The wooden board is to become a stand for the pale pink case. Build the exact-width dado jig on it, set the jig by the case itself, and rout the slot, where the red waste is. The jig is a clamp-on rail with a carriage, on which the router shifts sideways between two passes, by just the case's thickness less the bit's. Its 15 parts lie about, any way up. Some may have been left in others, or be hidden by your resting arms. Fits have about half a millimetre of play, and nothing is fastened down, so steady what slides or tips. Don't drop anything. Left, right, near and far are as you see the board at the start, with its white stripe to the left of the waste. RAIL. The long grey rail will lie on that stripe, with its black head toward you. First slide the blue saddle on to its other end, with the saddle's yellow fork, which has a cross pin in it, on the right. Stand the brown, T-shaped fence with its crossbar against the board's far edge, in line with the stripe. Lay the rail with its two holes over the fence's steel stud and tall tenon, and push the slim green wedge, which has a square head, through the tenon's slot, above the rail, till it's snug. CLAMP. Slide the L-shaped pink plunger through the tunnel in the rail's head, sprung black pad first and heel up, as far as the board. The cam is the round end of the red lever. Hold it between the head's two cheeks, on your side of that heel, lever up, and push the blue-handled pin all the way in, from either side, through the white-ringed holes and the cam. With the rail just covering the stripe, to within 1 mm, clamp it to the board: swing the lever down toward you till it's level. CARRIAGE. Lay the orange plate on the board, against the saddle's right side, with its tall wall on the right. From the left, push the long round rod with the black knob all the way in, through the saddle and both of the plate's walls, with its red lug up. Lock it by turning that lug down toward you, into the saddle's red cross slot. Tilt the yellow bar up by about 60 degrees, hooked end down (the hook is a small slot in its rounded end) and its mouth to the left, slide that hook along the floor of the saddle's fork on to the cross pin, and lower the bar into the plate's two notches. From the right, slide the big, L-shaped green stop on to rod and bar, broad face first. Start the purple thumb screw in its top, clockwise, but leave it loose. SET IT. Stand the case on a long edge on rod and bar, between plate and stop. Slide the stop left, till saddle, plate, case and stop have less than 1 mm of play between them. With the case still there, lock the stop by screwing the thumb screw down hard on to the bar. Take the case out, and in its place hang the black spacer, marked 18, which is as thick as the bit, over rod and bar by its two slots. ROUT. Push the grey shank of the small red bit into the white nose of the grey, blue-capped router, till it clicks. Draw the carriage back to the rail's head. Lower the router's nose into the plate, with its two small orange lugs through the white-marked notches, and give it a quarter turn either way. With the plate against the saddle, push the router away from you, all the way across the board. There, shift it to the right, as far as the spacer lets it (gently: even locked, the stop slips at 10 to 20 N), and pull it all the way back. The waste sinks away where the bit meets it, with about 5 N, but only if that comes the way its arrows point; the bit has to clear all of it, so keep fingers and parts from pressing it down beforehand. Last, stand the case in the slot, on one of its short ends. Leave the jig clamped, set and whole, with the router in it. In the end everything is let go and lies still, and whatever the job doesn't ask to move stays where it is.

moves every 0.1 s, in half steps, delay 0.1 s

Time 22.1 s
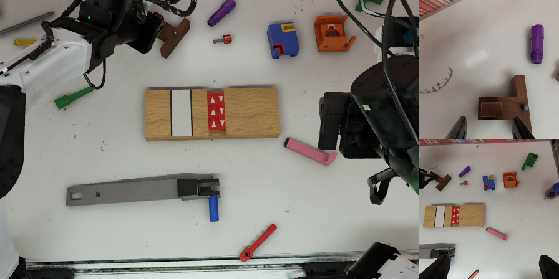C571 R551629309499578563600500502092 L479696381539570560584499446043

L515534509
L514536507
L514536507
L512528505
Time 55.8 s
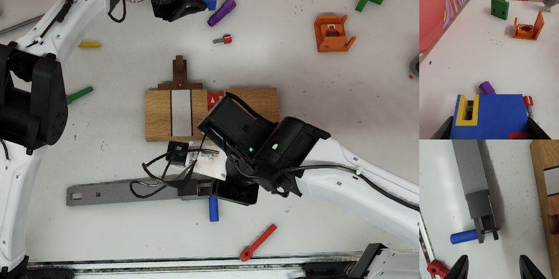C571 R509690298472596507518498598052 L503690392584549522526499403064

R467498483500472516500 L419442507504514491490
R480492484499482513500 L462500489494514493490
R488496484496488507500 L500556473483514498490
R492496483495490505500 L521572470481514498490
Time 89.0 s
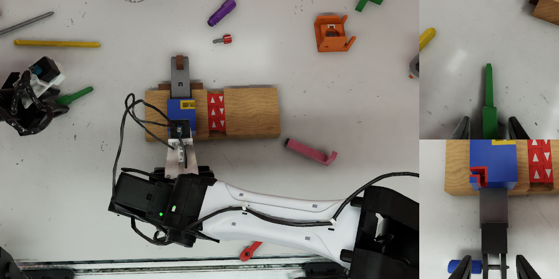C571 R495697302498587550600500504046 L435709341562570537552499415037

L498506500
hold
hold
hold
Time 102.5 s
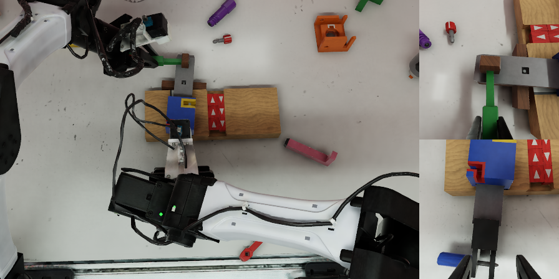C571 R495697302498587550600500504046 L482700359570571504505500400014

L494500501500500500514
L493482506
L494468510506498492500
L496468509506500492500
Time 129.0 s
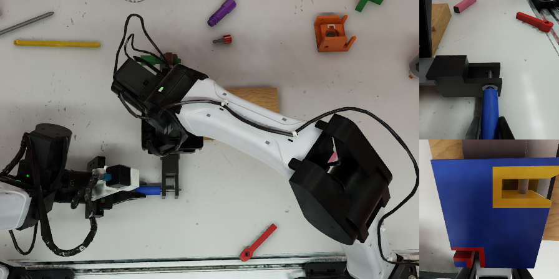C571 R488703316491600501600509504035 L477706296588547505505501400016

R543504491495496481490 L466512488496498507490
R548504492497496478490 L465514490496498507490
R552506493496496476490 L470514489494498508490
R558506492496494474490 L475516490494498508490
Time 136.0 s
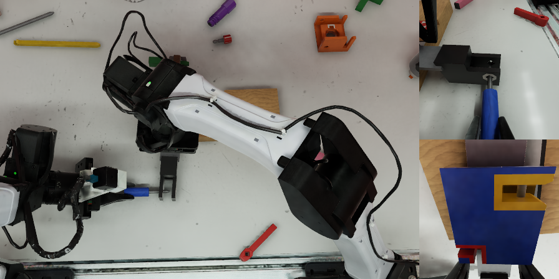C571 R489703316499600499600501495050 L472706295588548505505501400016

hold
hold
R500498500500500500460
R502498500500500500460
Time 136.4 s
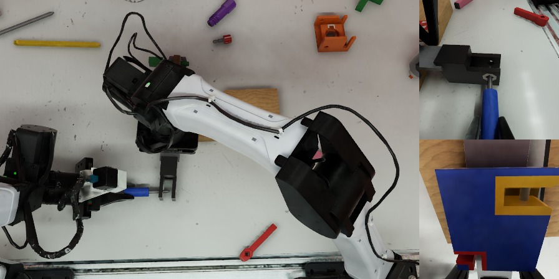C571 R489703316499600499600501495043 L472706295588548505505501400016

R500498500500500500466
R500498500500500500466
R500498500500500500466
hold
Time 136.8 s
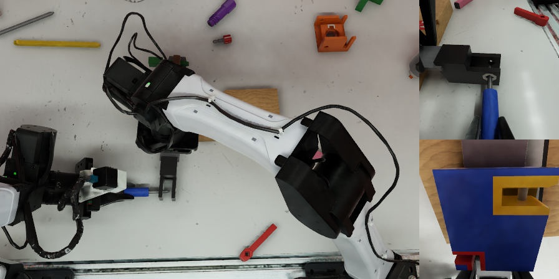C571 R489703316499600499600501495035 L472706295588548505505501400016

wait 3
R506498501 L498498499
R511500503
R517500502500496498490 L496498499
R523500501 L496498499
R526500498499492496490 L496498499
R532502494499490496490
R535502493499486494490
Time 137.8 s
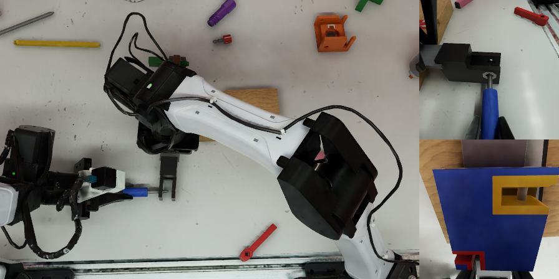C571 R489703316498600500600502495035 L472706295588548505505501400016

R542502494496484493490
R548502492496482491490
R553504491495478489490
R551504491497478486490
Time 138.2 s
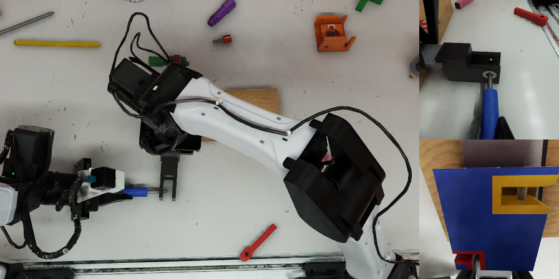C571 R489703316495600501600505496035 L472706295588547505505501400016

R548502492497480486490
R544504495497482486490
R540502494497482486490
R537502491497482486490
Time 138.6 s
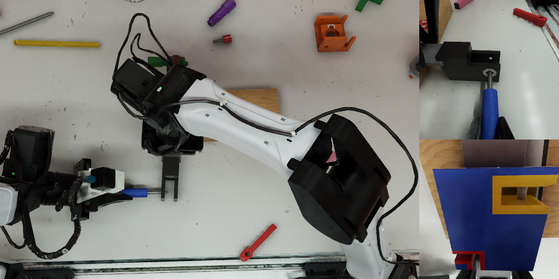C571 R489703316493600501600507498035 L472706295588547505505500400016

R537502493497482486490
R537502493497482486490
R537502493497482486490
R537502493497482486490
R537502493497484486490
R537502493497484486490
R535502493497484488490
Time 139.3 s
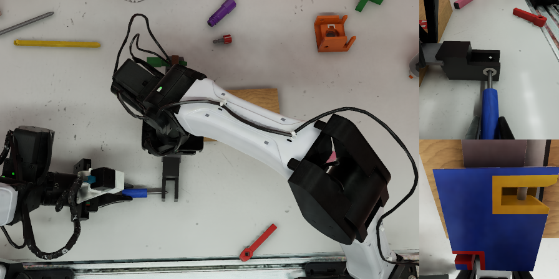C571 R489703316494600500600506499035 L472706295588547505505500400016

R533502494497486488490 L499498504
R533502494497490488490 L499498506
R532502494497492488490 L499498506
R526502496498496492490 L504492509505502497490
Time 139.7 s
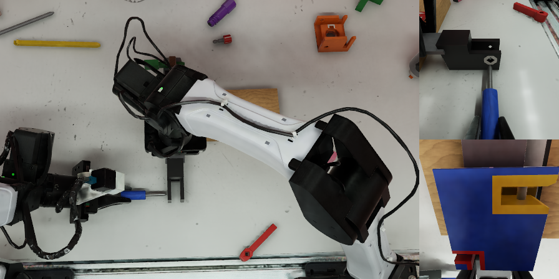C571 R491703315496600500600504505035 L470709293586552504507497400016

R520500497499502494490 L515472519513506486490
R517500496499504494490 L515472519511506487490
R512500497497506497490 L514474517511504487490
R507500496497506497490 L514474517509504487490
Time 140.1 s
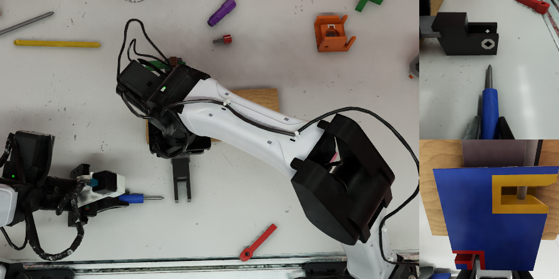C571 R493703315498600500600502508035 L469710293584553504507496400016

R505500497498506499490 L514476513509504487490
L511478510505504488490
L507484504504502491490
L504492501
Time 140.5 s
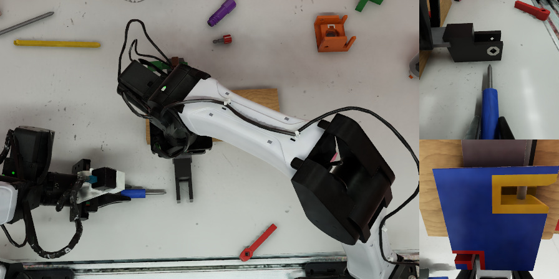C571 R494703315499600500600501508035 L471707295587550505506500400016

hold
hold
L499502496
L499504496
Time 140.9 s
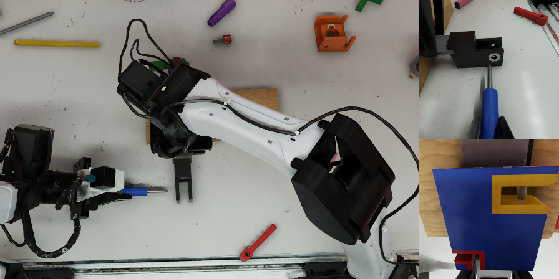C571 R494703315499600500600501506035 L471706295588548505505501400016

L499504496
L497504497
L497504497
L499504496
L499504496
L497504497
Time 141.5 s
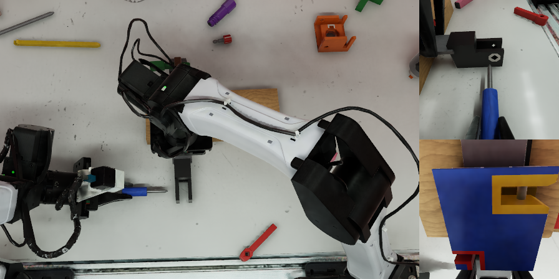C571 R494703315499600500600501506035 L471706295588548505505501400016

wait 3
R502500500
R504500499
R506500501
R509500504500500498490
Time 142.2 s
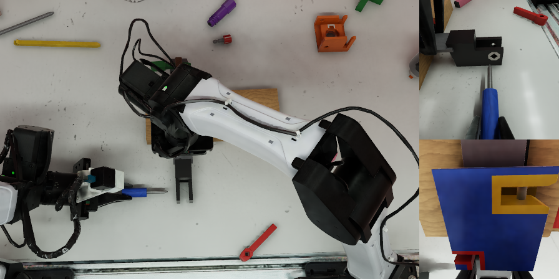C571 R494703315499600499600501505035 L471706295588548505505500400016

R509500504
R509500502
R505500503
R501500504
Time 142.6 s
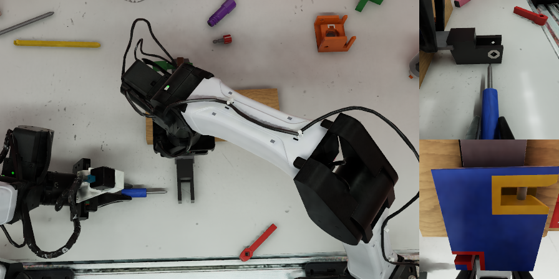C571 R495703315499600499600501505035 L471707295588548505505500400016

R500500502
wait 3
R496500501502498500490
R491500498
R491498498
R491498498
R491500498
R491498498
R491498498
R494498501
R495498503
R495498503
R495500503
R493500504
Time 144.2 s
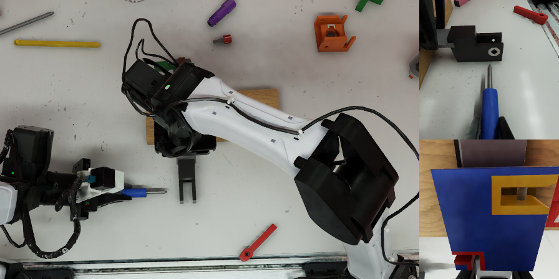C571 R496703315500600499600500505035 L471707295588548505505500400016

R493500504
R493500504
R493500504
R491500504
R490500502
R488500503
R488500503
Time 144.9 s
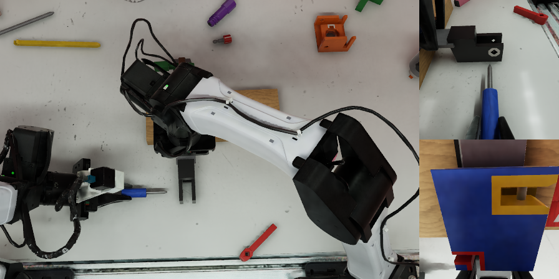C571 R496703315501600499600499504035 L471707295588548505505500400016

R488500503
R488500503
R490500502
R490500502501498506490
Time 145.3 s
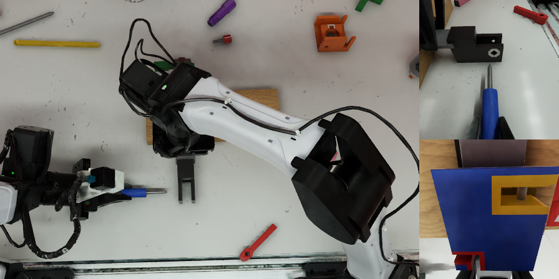C571 R496703315501600499600499504035 L471707295588548505505500400016

R490500502501498506490
R490500502501496506490
R490500502501498506490
R490500502
R490500502
R493500504
R497500503
hold
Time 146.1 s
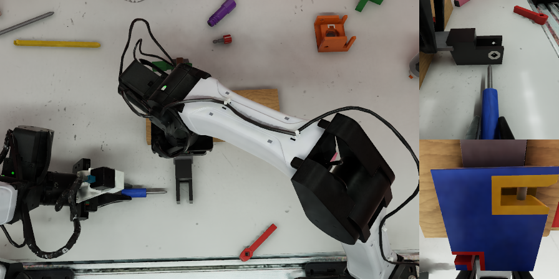C571 R495703315500600499600500504035 L471707295588548505505500400016

hold
hold
R502500501
hold
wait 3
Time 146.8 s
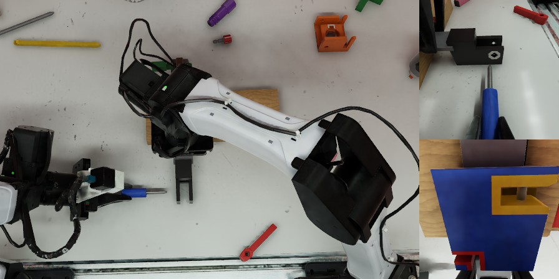C571 R494703315499600499600501504035 L471707295588548505505500400016

hold
hold
R504500501
R504500501
R504500501
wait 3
R502500500500498498515
R502500500500498498515
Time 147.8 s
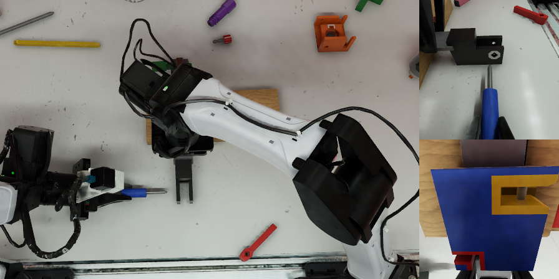C571 R494703315499600499600501505035 L471707295588548505505500400016

R500500502500498500514
hold
hold
hold
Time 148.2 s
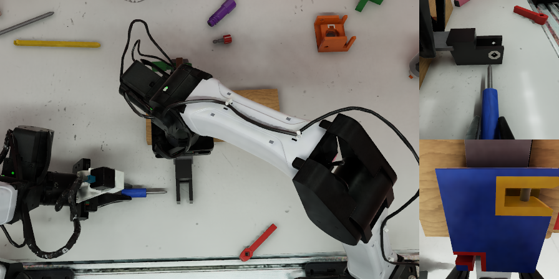C571 R494703315499600499600501507049 L471707295588548505505500400016

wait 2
R500482500
R500468500
R500448500
R498434500
R527444500501492498489
R560460500501480494489
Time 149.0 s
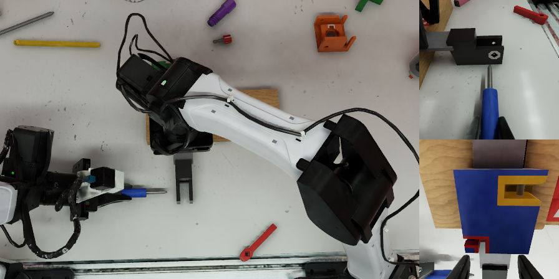C571 R494699315499600499600501507047 L471707295588548505505500400016

R596472497499464488493
R619480498499452486500
R635482496496438483500
R645482493494426483500
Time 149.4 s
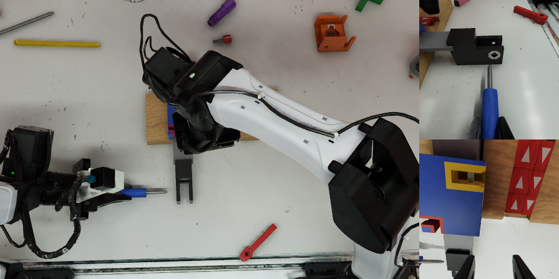C571 R505696315503600498598497518039 L471707295588548505505500400016

R653482493490418484500
R661484493486412483500
R661484491480408484500
R660486490476406485500
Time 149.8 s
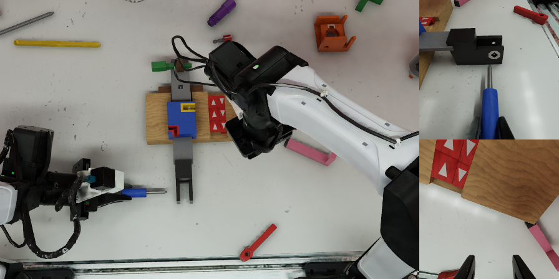C571 R532694314513599496585491552039 L471707295588548505505500400016

R661486485470404489500
R661486483467404490500
R607488484473426492500
R554490485481448497500
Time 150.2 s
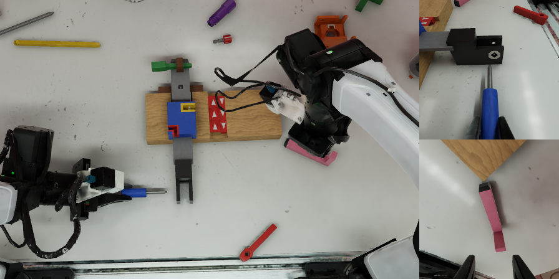C571 R557693314521597490560495580039 L471707295588548505505500400016

R513494486487466499500
R502496485492480500500
R501496485494488501500
R501496485494492501500
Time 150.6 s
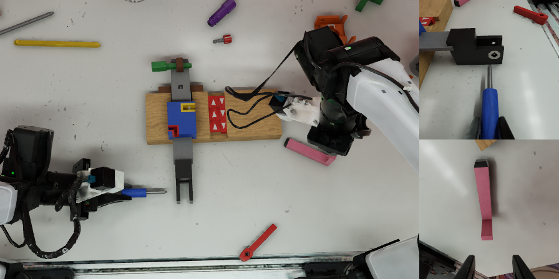C571 R562692314524597490546498589038 L471707295588548505505500400016

R501496487496496501500
R500496490
R499498494
R499500496
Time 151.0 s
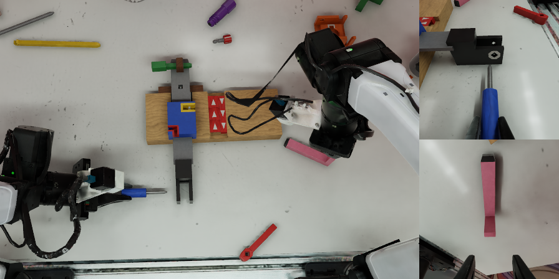C571 R562692313524596489543500590038 L471707295588548505505500400016

hold
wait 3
R502516500
R503532497
R505544497500500500500
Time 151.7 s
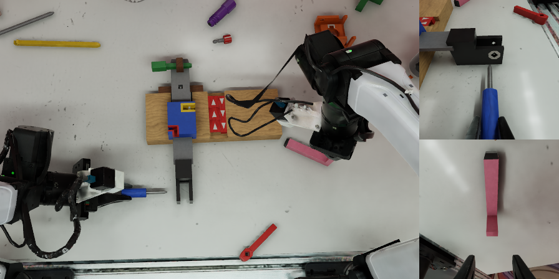C571 R562693311524596488543501590038 L471707295588548505505500400016

R503542505
R501538512
R500528516507498502500
R501526514
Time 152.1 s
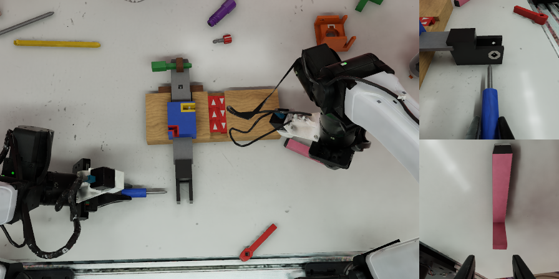C571 R563698309525596486543502590038 L471707295588548505505500400016

R501524514
R503524512
R503524512
R503524512
